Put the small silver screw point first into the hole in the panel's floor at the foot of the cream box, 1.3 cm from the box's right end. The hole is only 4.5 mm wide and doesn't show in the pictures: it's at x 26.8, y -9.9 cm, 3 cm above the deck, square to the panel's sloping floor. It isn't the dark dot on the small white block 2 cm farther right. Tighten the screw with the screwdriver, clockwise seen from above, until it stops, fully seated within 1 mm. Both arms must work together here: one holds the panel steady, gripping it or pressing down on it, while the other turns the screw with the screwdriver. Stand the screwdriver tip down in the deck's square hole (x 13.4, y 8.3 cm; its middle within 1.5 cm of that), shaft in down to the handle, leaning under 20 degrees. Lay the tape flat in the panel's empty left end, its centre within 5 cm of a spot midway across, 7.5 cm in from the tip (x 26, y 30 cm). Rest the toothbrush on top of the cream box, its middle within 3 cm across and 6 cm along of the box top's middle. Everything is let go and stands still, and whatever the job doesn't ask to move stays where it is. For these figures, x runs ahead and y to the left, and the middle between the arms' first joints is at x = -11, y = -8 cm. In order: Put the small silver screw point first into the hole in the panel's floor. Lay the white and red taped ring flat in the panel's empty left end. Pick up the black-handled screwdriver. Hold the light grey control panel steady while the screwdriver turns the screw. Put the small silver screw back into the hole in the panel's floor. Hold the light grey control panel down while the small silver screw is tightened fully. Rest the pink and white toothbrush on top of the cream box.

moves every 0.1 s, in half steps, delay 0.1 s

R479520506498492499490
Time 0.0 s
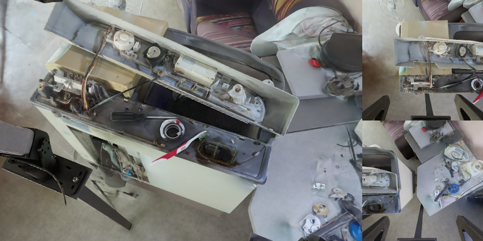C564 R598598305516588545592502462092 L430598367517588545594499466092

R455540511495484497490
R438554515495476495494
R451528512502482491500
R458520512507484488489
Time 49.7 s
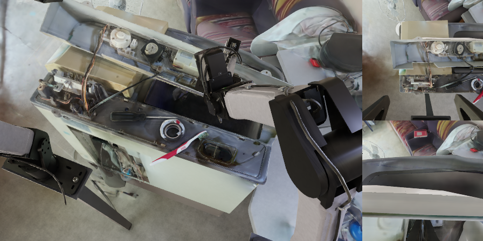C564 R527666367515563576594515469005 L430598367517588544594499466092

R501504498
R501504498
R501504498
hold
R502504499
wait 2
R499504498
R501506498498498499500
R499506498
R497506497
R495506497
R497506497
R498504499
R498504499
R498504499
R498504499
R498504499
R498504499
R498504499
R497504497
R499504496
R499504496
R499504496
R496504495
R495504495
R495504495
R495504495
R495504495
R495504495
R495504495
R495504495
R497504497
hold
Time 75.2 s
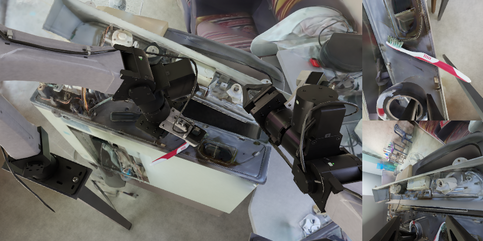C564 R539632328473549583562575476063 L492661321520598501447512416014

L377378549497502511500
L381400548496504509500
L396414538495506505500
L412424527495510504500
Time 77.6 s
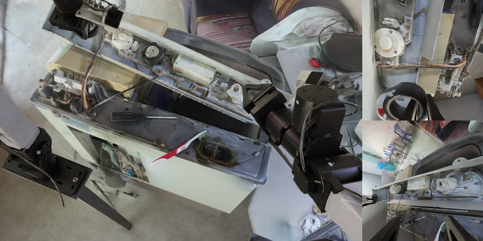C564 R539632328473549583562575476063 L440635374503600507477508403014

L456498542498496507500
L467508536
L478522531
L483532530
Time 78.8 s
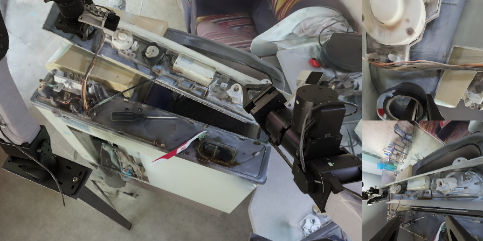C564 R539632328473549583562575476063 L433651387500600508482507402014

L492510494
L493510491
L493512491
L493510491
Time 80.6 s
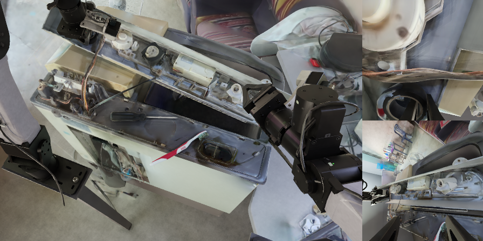C564 R539632328473549583562575476063 L432656387500600508480508402014

L498496494
L501496496
L501496498
hold
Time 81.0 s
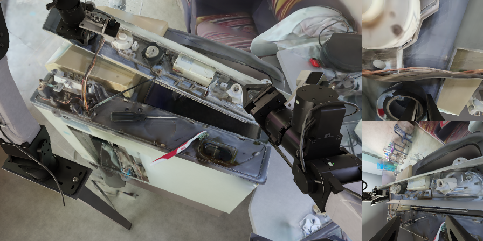C564 R539632328473549583562575476063 L432656386500600507480507402014

L502496501
L503496503
L504496505
L504496505
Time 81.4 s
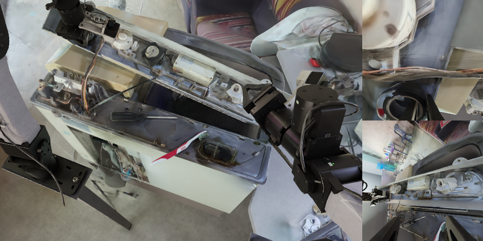C564 R539632328473549583562575476063 L432656385499600506480506402014

L502496506
L504500505502500499500
L504504505500500500500
L502504506500500500514
L502504506500500500511
L502504506500500500507
L502504499
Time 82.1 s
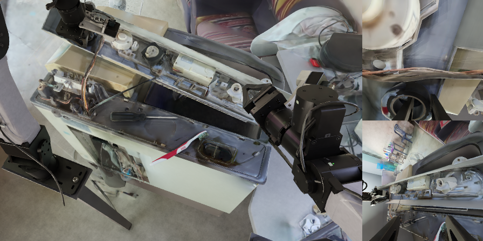C564 R539632328473549583562575476063 L432656386499600507480507402025

L502504499
L502504501
L501480498504500499500
L501454498512500497500
L502420485510500497500
L505388474506500498500
L517378456504498499500
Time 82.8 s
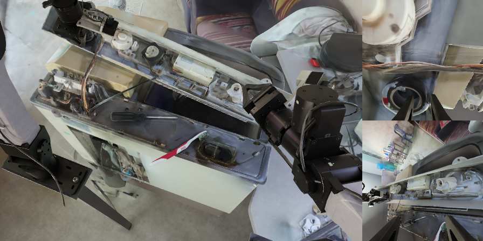C564 R539632328473549583562575476063 L431651384499600508480507402025

L524386439
L539428416504494501500
L546460412506492500500
L546486414511488501500
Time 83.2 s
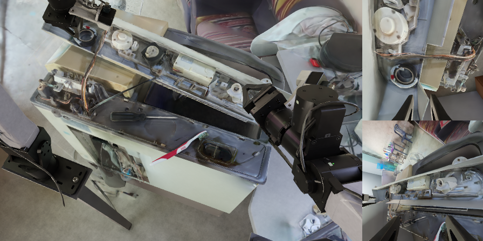C564 R539632328473549583562575476063 L435635376500599510480510403025

L529500442506488500500
L530504450510486499505
L534506451514484498505
L547508437518486499500
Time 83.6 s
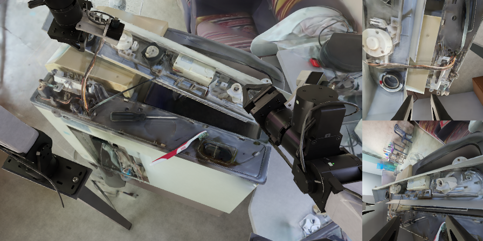C564 R539632328473549583562575476063 L440634365498599511482511402027

L541500461519486495500
L539500468521484494500
L542506463523482493500
L552508448523484493500
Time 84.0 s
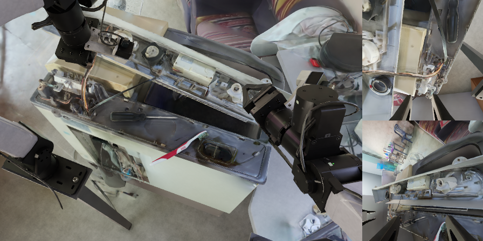C564 R539632328473549583562575476063 L446635352495599515484514402030

L542502465523484492500
L541500470522480490506
L544506463523478492506
L553508446523482492500
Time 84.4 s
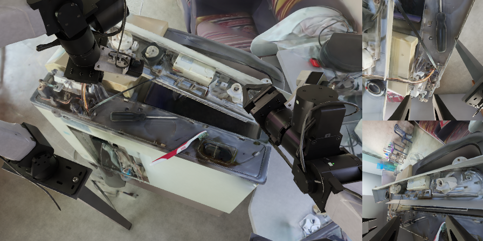C564 R539632328473549583562575476063 L452636343494598521486520403033

L541504461518482491500
L535506463518478491500
L536510457519478493500
L545516439519480495500
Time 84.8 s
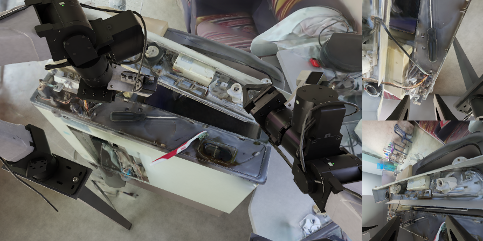C564 R539632328473549583562575476063 L458637335495596527488526404035

L545540452517480495500
L540564472515476496500
L529560492513478496500
L533560514514484490500
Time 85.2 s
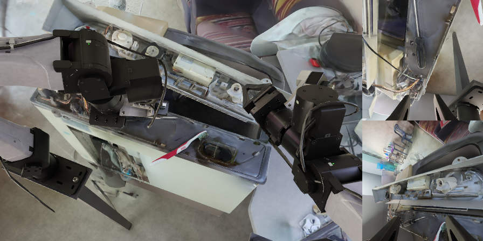C564 R539632328473549583562575476063 L463643324490594532491531405035

L535562528512490484500
L532552526509494487500
L533552530507496488500
L534546534508496485500
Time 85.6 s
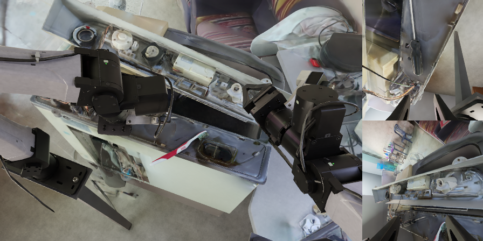C564 R539632328473549583562575476063 L463650325489593534494533406035

L528550534507498488500
L525538528507500490500
L528532525506502490500
L525530524506502492500
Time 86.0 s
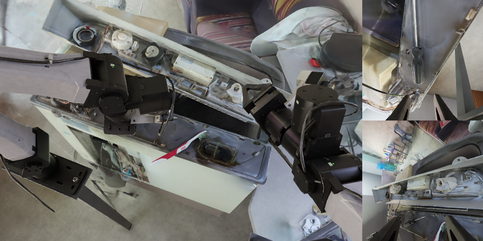C564 R539632328473549583562575476063 L465656328490593534498534406035

L521532523507502494500
L519532522507502494500
L519528522506502492500
L519526522506502492500
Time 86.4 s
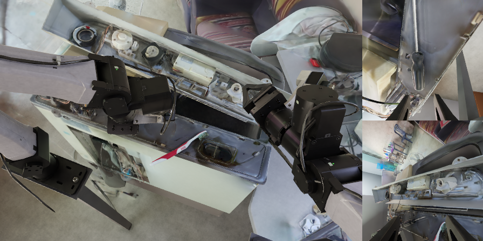C564 R539632328473549583562575476063 L465660329491593534498534406035

L519526522507502494500
L518524520505502495500
L517518516505502495500
L515514515505502495500
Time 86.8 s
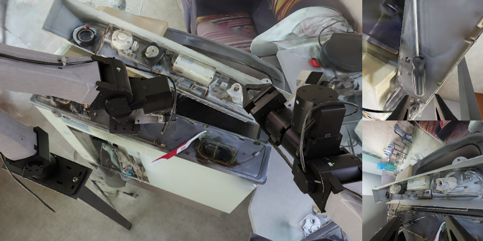C564 R539632328473549583562575476063 L466662330491593535498535406035

L514512513505502495500
L511512511505500495500
L511512511505500495500
L511510509505500496500
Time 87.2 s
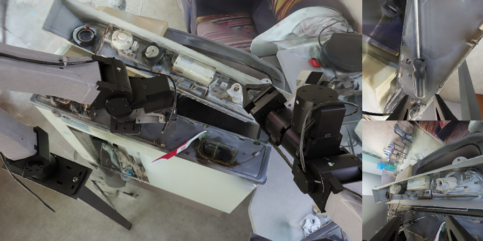C564 R539632328473549583562575476063 L467662331492593535497535406035

L510504507
L508502506
L503500503
hold
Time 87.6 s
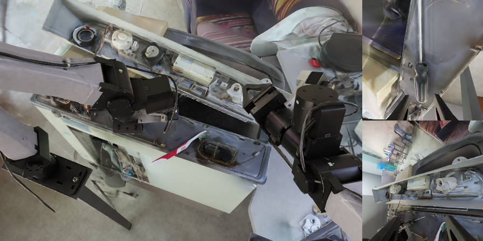C564 R539632328473549583562575476063 L468663332493593537498537407035

hold
hold
L497514505
L495528512
L497524511
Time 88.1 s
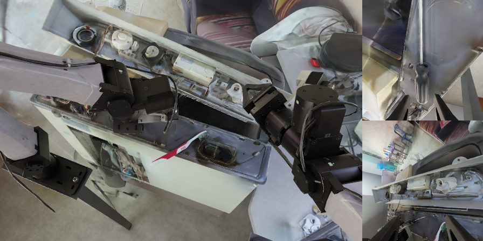C564 R539632328473549583562575476063 L468664333493593537498537407035

L499524513
L506520513501500496500
L504524513
L504518507
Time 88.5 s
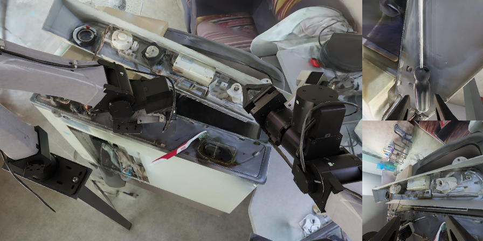C564 R539632328473549583562575476063 L466669335492593537499537407035

L506514507
L508512506
L505516509
L502518508
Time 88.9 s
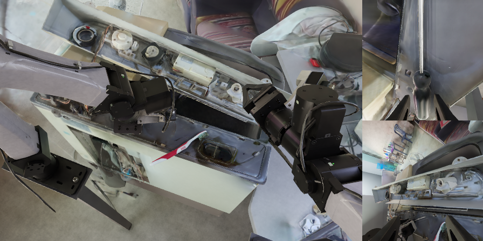C564 R539632328473549583562575476063 L466671336492593537499537407035

L502518508499498498500
L504512505
L505506505
L505506503
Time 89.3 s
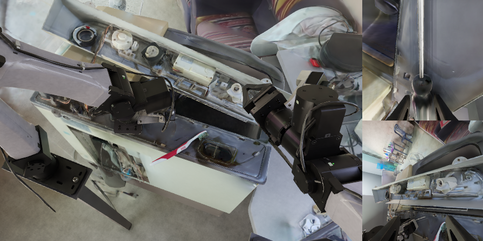C564 R539632328473549583562575476063 L466673337492593537499537407035

L505506503499500498465
L505506503499500498465
L504504501499500498477
L504504501498500499477
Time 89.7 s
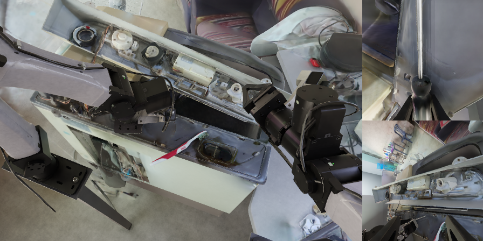C564 R539632328473549583562575476064 L466673337492592537499537407024

L504504501498498499477
L504504501
L504504501
L504504499
L504504501
L504504499
L504504499
L504504499
L504504499
L504504499
L504504499
L504504499
L504504499
L504504499
L503486482501506489490
L503468466504514478490
L508444454499508467490
L518422447491502459490
L533410453481490455490
L526412451472482460490
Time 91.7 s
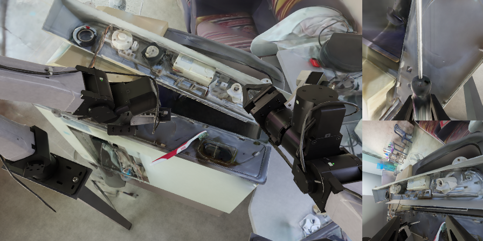C564 R539632328473549583562575476064 L466666333508592539502539408024

L529418454466478460490
L532418460465474458490
L531426464465472456490
L531430470464472454490
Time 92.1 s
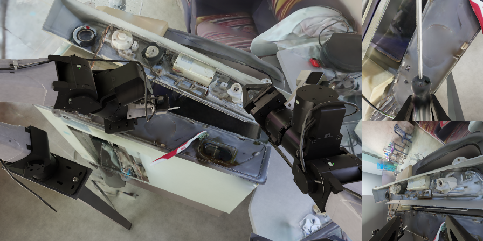C564 R539632328473549583562575476064 L469657329520594529516526405024

L534434474464472452490
L539434475463472450490
L543432475464474448490
L548432478466474445490
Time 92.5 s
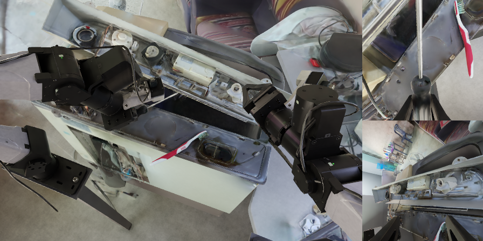C564 R539632328473549583562575476064 L471654327530593521532511406024

L553430483467474443490
L556432484467476443490
L553436483467476443490
L551438481467476443490
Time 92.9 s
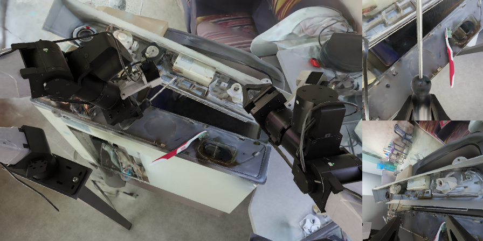C564 R539632328473549583562575476064 L475648326547587513547488413024

L549438482467476441490
L550434484467476441490
L550432486469476440490
L552428485469478440490
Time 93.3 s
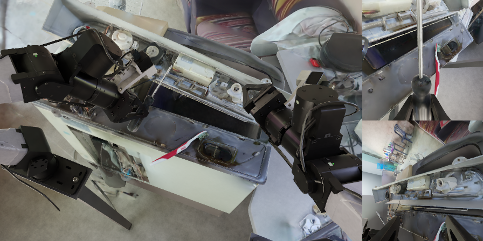C564 R539632328473549583562575476064 L478645325561578509555466424024

L553424489468478438490
L552422492470476438490
R483494492504500515500 L551420496470476438490
R469488486511498530500 L549418499472478437490
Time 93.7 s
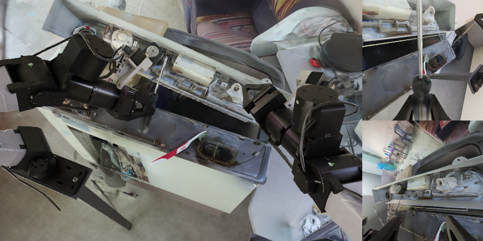C564 R539632328473549583562575476064 L482642325574567510557445439024

R457484479516498543500 L551414504471478435490
R447480473521496552500 L550412509473478435490
R441468475525496558500 L548410516475478434490
R442460479525498559500 L548406522477478434490
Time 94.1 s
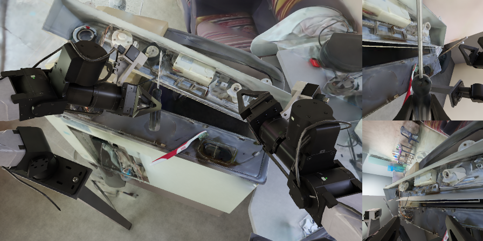C564 R535633325468542585551583478064 L486641326582555513554429455024

R443454481528498561500 L547408533477478434490
R447450482528500561500 L545412541477478434490
R447450490527502559500 L542414546478476436490
R448454498526504557500 L542410546479478433490
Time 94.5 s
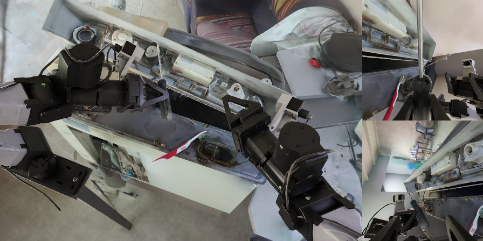C564 R524631321454523586525596488064 L491638332590539520543413476024

R452460514521508546500 L540402547481476433490
R458458522521510538500 L537402552483474432490
R483452519520512528500 L527404536492482442490
R486450525519510522500 L524404535495482445490
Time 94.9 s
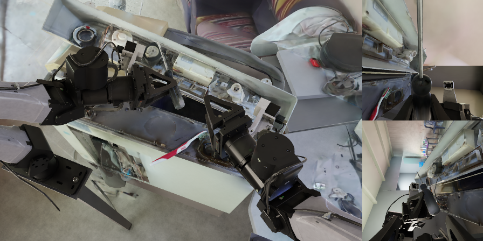C564 R513632322450512586509599491064 L496637339593526528528404494024

R485450527517510516500 L521406531496484447490
R477460529512506513500 L519416532494484450490
R485466521511506509500 L516422520498490457490
R488470518509506510500 L511420509504494463490
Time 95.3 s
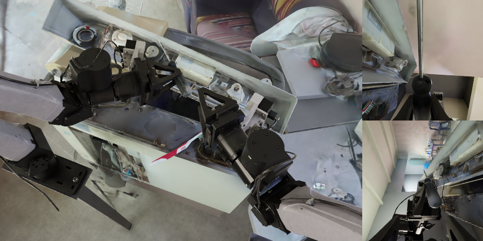C564 R511629325451507587505600494064 L498635344592516535517401502024

R490472515508506508500 L509424502508498471490
R486476516508504506500 L508432498508500475490
R486478516508504506500 L507440496507502479490
R486480516506504507500 L509442493507504479490
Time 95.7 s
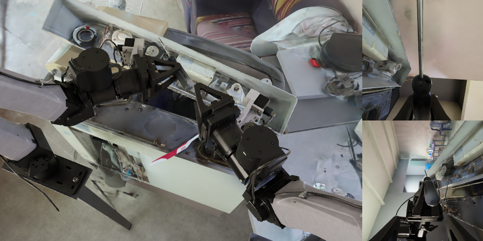C564 R508628327452505588503600496064 L499632346592510539509401504024

R486480516506504507500 L507446494507502481490
R489478513506504507500 L505452496508502485490
R494480510506504507500 L505462496507502488490
R498482507505504505500 L505472496506502492490
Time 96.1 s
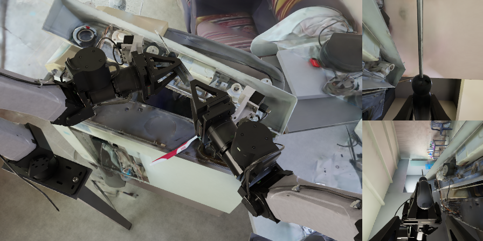C564 R506628329452505588503600496064 L499628346592504539504400503024

R499482504505504505500 L505484496
R499484504505504505500 L506492498
R499484504505504505500 L504494499
R499486504505502505500
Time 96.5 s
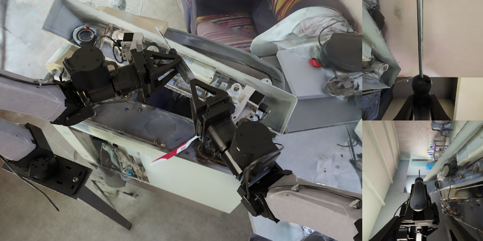C564 R506627329453504588503600497064 L499625345592501538501400501024

R499490504
R501494502
hold
hold
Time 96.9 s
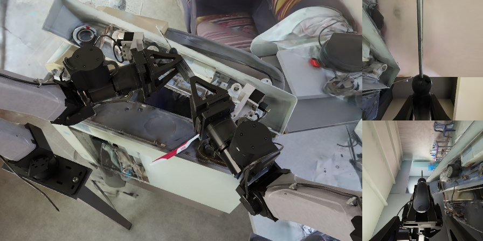C564 R506625329453501588501600499064 L499625345592501538500400501024

hold
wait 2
R499502511493500512493
R498502521487500527493
R495500533483500536488
